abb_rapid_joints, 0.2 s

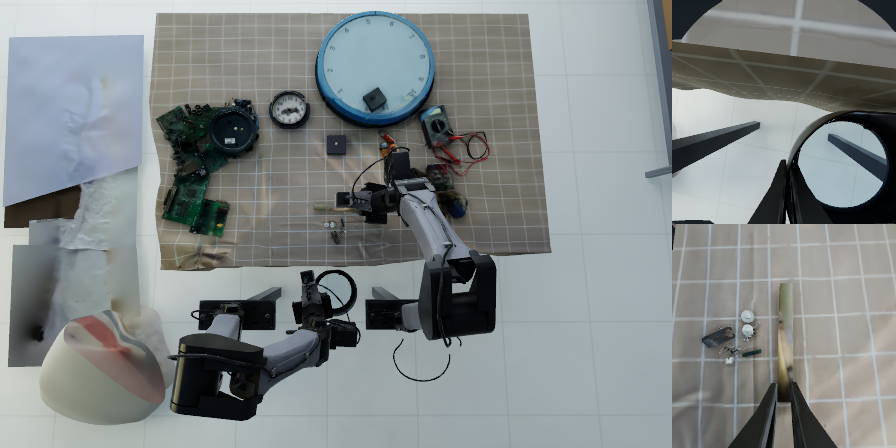R joints 7 101 57 -41 -31 -81, 294 -103 28, 0 53 -85, 100 -2 0, 16. L joints -96 101 38 -35 -23 -107, 52 27 -44, 41 10 -91, 17 -98 -4, 6. Camera 161 -44 823, 11 0 -99, 0 -100 0
T_ROB_R: MoveAbsJ [6.6,101.1,57.4,-41.2,-31.1,-81.4], vmax, fine, tool0;
T_ROB_R: g_MoveTo 15.6;
T_ROB_L: MoveAbsJ [-95.9,100.8,37.8,-35.5,-22.7,-107.1], vmax, fine, tool0;
T_ROB_L: g_MoveTo 5.6;

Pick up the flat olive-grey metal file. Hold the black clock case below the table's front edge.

T_ROB_R: MoveAbsJ [6.2,102.2,55.6,-38.7,-30.9,-81.8], vmax, fine, tool0;
T_ROB_R: g_MoveTo 0.0;
T_ROB_L: MoveAbsJ [-91.6,102.4,39.6,-36.1,-22.6,-108.0], vmax, fine, tool0;
T_ROB_L: g_MoveTo 0.0;
